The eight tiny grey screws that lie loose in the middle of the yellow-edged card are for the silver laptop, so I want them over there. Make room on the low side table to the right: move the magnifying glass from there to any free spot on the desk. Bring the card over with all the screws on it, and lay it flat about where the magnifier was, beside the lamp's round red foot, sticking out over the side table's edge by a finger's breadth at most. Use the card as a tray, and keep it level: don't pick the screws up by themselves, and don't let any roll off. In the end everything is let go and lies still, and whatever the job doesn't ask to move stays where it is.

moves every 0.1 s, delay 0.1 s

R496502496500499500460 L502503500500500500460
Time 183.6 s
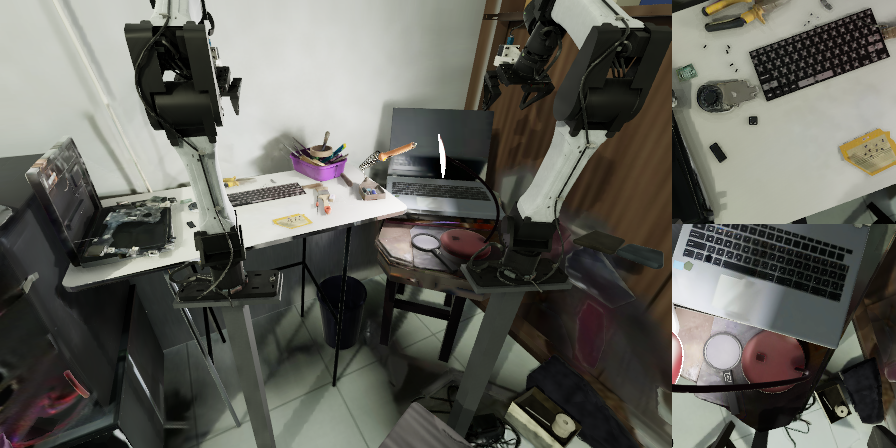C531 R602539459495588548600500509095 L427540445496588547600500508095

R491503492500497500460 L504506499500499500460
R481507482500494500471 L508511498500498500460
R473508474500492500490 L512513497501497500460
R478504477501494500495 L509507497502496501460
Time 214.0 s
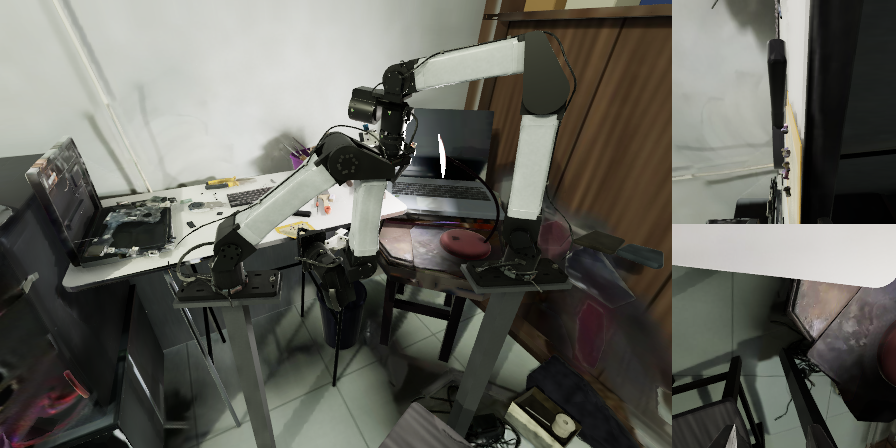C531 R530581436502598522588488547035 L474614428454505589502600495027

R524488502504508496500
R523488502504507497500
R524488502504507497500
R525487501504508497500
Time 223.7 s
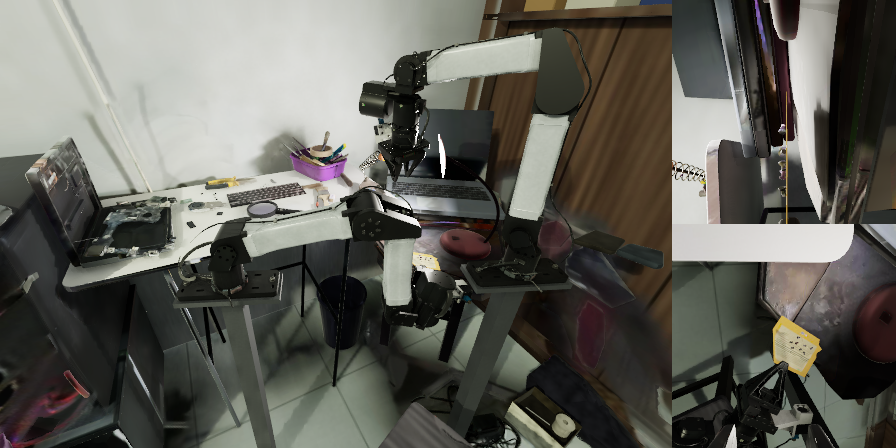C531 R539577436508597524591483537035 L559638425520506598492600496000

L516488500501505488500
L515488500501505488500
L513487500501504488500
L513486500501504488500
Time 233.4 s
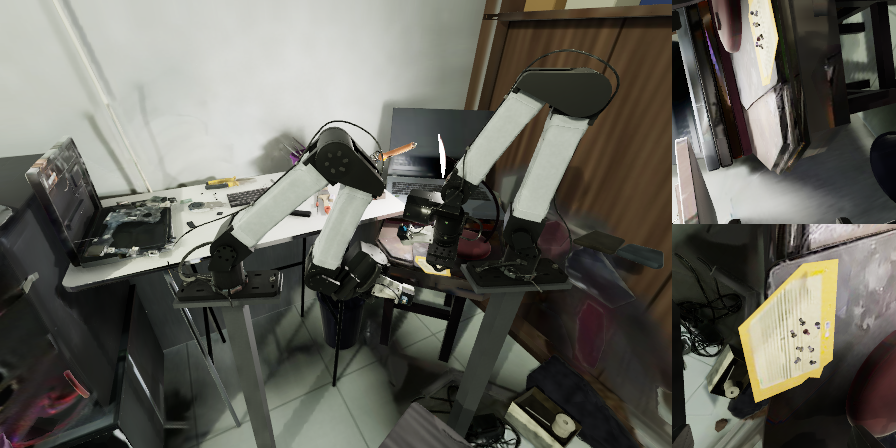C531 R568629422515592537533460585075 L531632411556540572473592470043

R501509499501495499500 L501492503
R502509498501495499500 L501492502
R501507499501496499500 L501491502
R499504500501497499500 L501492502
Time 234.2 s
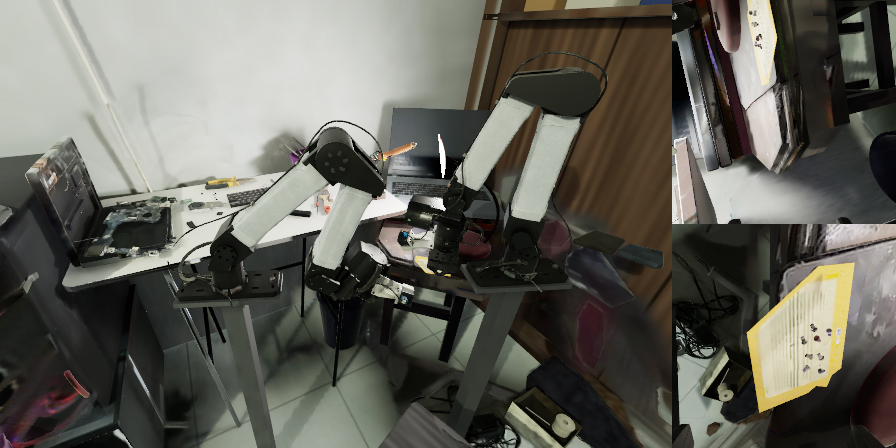C531 R569632421514591539529459586075 L531632412556540572473592470043

L501491502
L501491502
L501491502
L501491503
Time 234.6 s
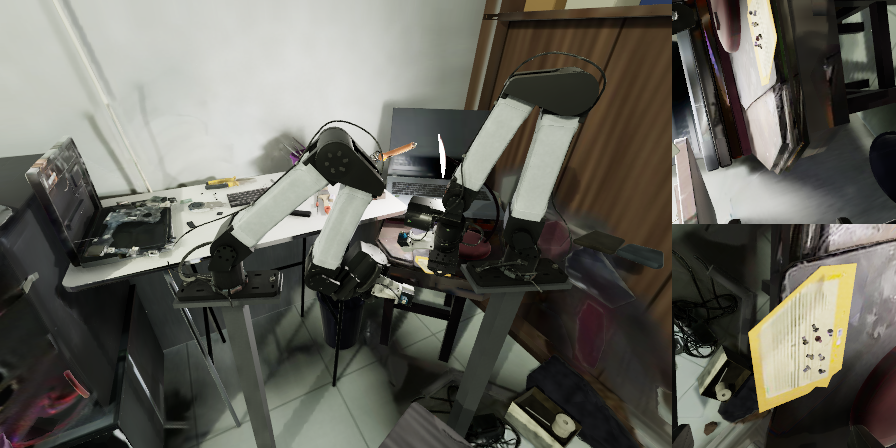C531 R569632421514591539528459587075 L531632412556540572473592470043

L501492502
L500496502
hold
hold
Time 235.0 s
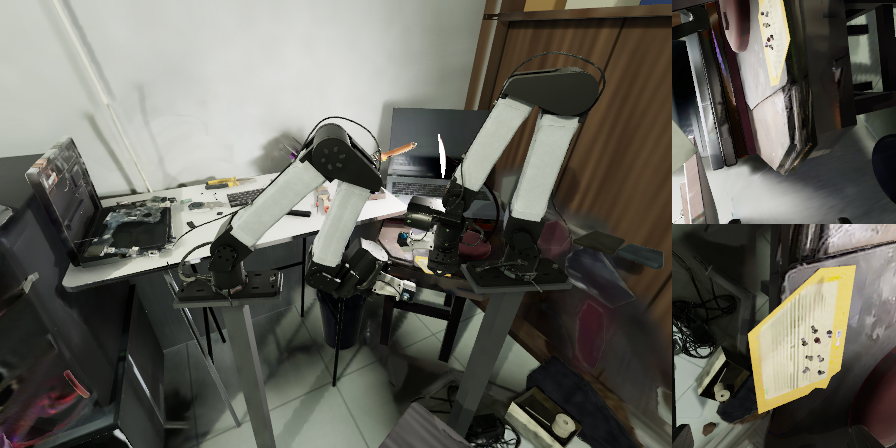C531 R569632421514591539528458587075 L531630412557539572475592470043

hold
hold
hold
hold
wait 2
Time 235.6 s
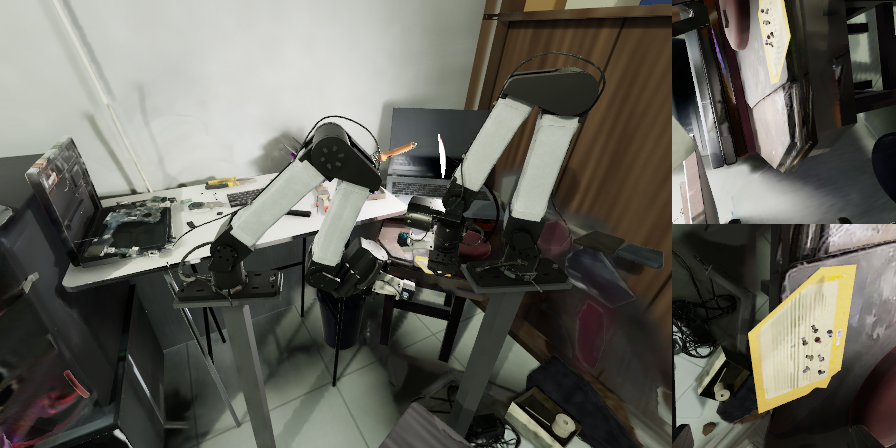C531 R569632421514591539528458587075 L531630412556539573475592470043

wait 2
R496504502
R492508504
R484514507
R474517511
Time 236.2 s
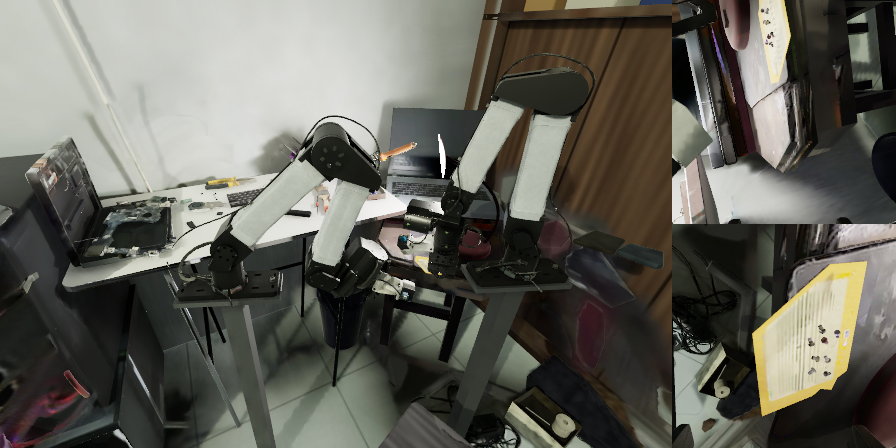C531 R569635421516591538527459587075 L531630412556539573475592470043

R467519515502500504500
R464520516502500506500
R471518513502500505500
R478516510502500505500
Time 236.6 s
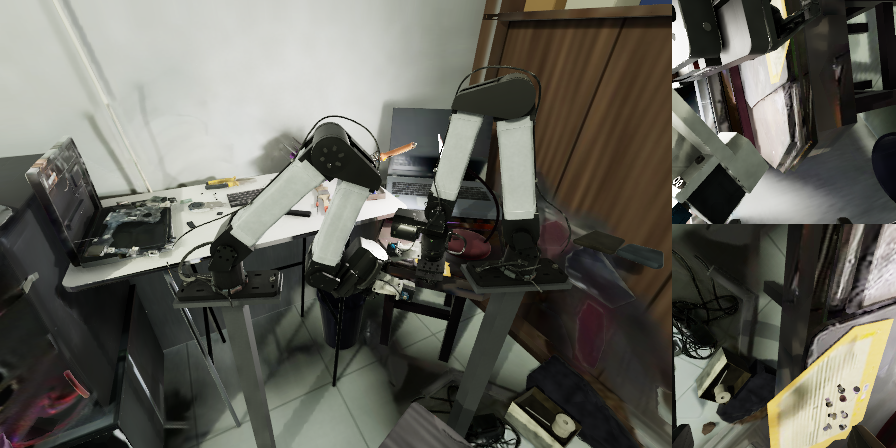C531 R563642424517591538526459587075 L531630412556539573475592470043

R485513507502501504500
R489510505501501503500
R491508504501500503500
R492506504501500503500
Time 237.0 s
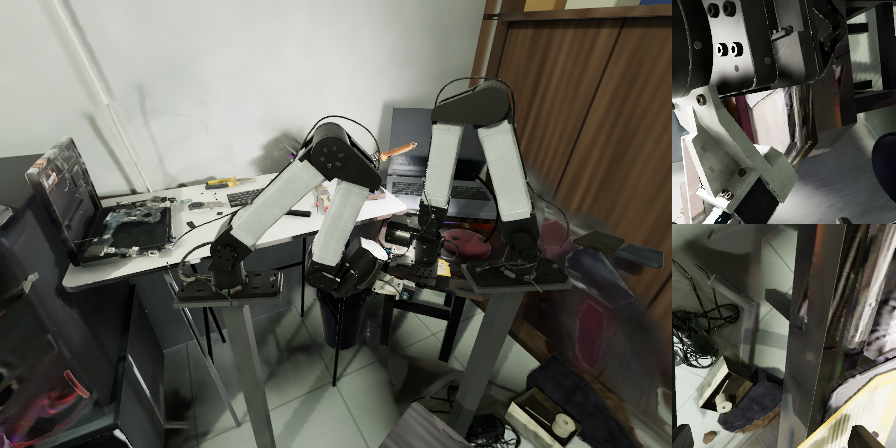C531 R560646425516591539527459587075 L531630412556539573475592470043

R493506503
R495507502
R495507501
R495508500
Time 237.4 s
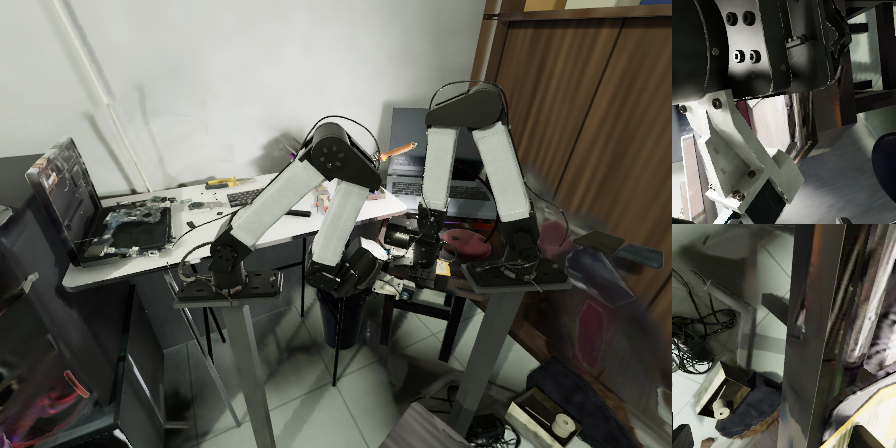C531 R559648426515590541527456586075 L531630412556539573475592470043

R496507500498501502500
R496506500497501503500
R498506502496501503500
R498506505495500503500
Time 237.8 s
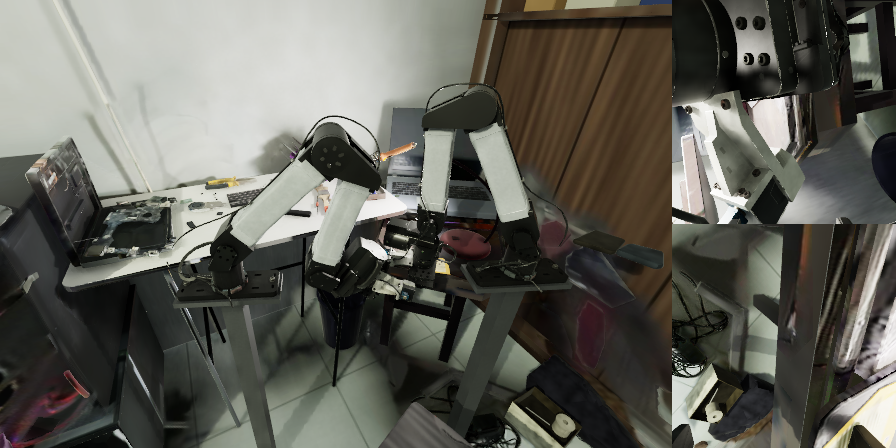C531 R559648428516589544526454585075 L531630412556539573475592470043

R499506508495500502500
R501506508495500502500
R500506508495500502500
R500506508494499502500
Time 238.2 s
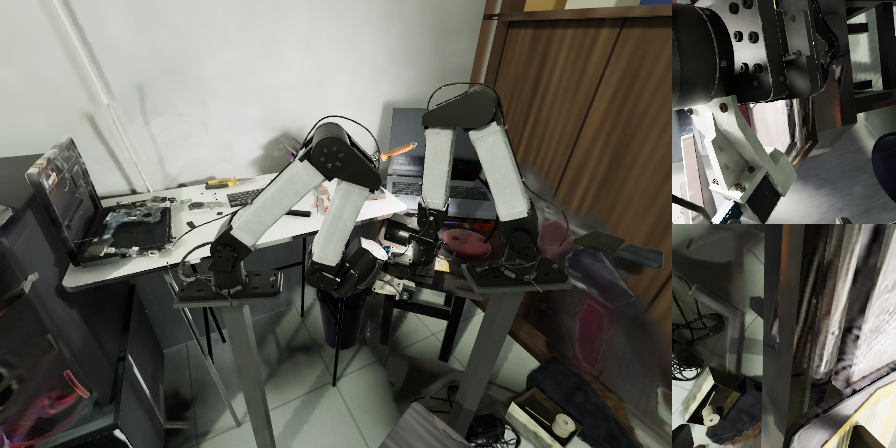C531 R560648431515588544527453584075 L531630412556539573475592470043

R501506510495500502500
R500506509495500502500
R499506505495499502500
R499506503494499502500
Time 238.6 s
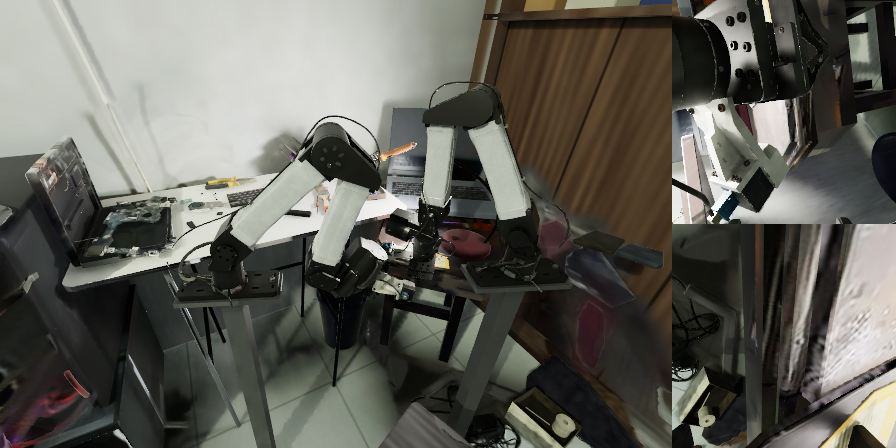C531 R561648435516588544527453584075 L531630412556539573475592470043

R498506500494499502500
R497506498495500502500
R497503496495500502500
R497500495495500503500
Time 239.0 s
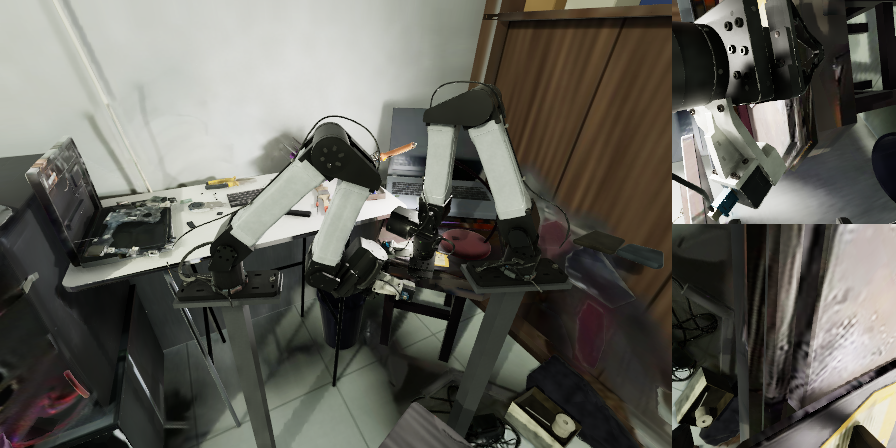C531 R562648437516588544526453584075 L531630412556539573475592470043

R496493494495500503500
R495487494495500503500
R495476492495500503500
R496468491496501502500
R497460487497501501500
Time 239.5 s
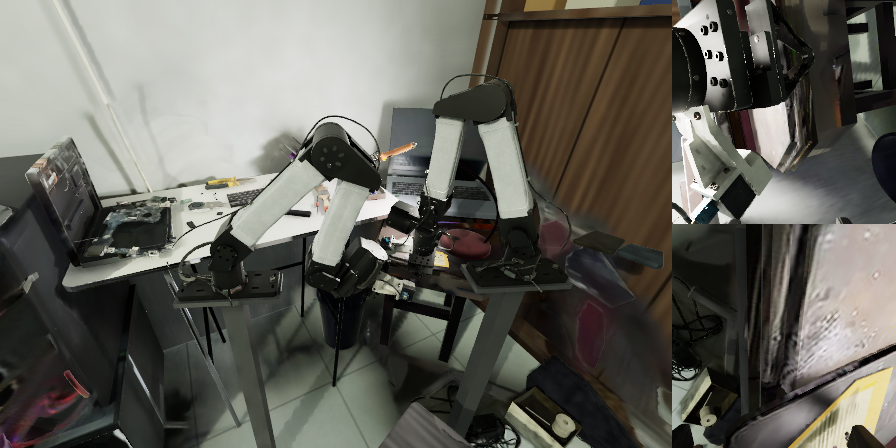C531 R560643436513590542527456585075 L531630412556539573475592470043

R499457483496501500500
R501464484496502499500
R503472487496503498500
R504485490496503498500
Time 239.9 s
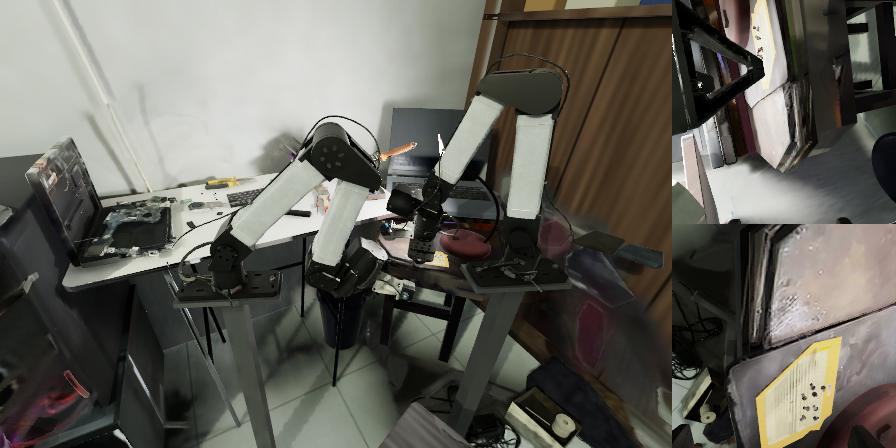C531 R558631433511590543527456586075 L531630412556539573475592470043

R505492493496503498500
R502495496498502500500
R497495499499502502500
R495495501499502503500
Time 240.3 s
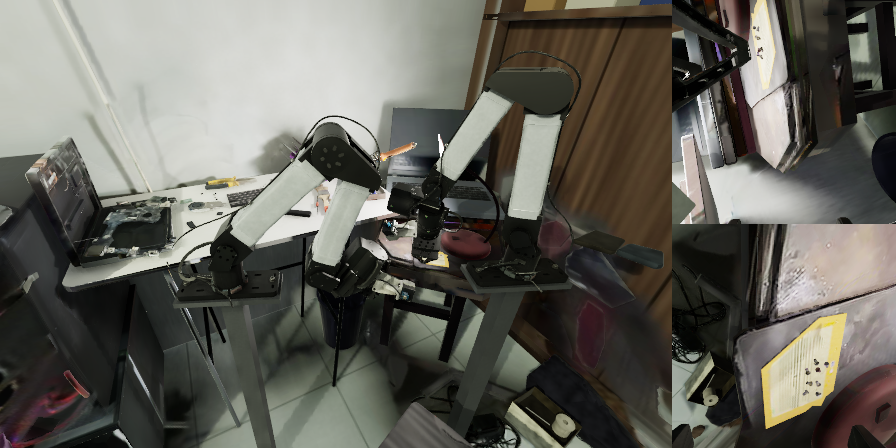C531 R560629431515590540525457587075 L531630412556539573475592470043

R494495501499502503500
R494495501500502503500
R494495501500502504500
R494495501500502504500
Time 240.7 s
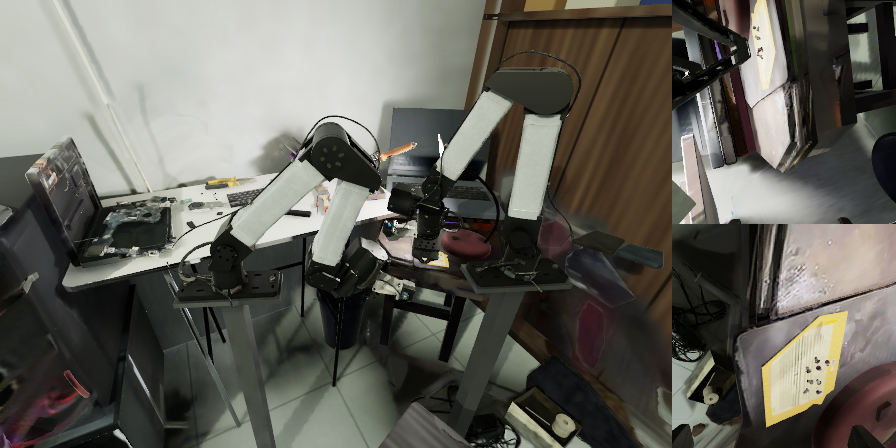C531 R561629431516590540525457587075 L531630412556539573475592470043

R494495501500502504500
R494495501500502504500
R494495501500502504500
R494495501500501503500
R494495501500501503500
R494496501499501503500
R495496501499501503500
R495496501499501503500
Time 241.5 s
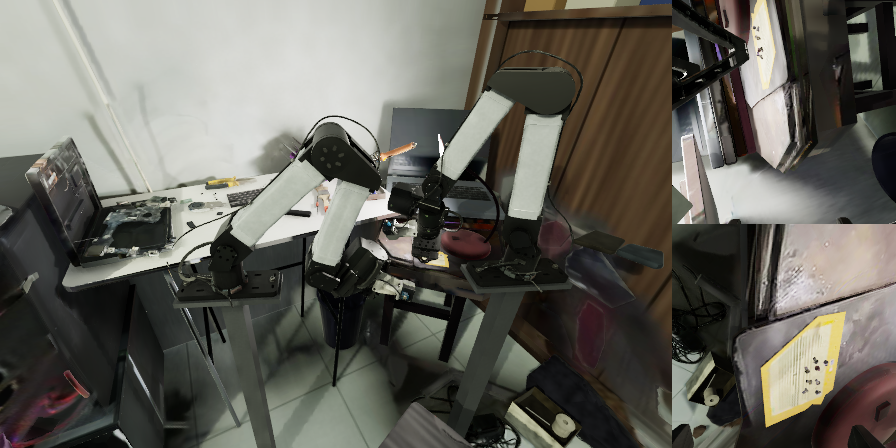C531 R560629431515590540526457587075 L531630412556539573475592470043

R495496501499501503500
R495497501
R495497501
R495497501
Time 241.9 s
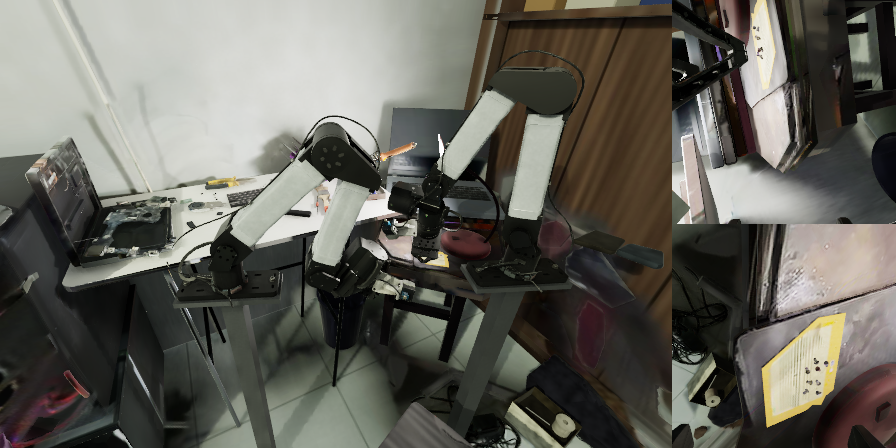C531 R560628431514591540526458587075 L531630412556539573475592470043

R496498501
R497498501
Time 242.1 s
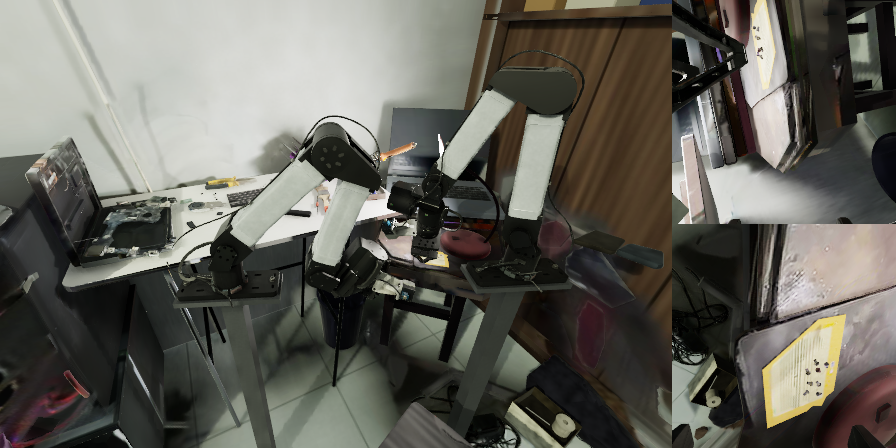C531 R560628431514591540526458587075 L531630412556539573475592470043

done
